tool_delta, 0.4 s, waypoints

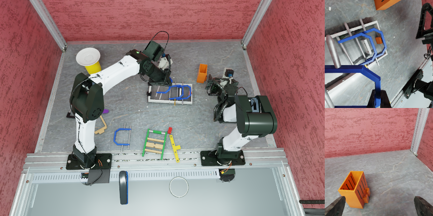R 292 791 581, 5 17 98, 100 7 -6, 99. L 37 766 520, 61 79 1, 74 -57 -36, 6. Camera 917, 0 89 46, 100 0 0

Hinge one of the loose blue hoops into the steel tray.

L533500507492506483494
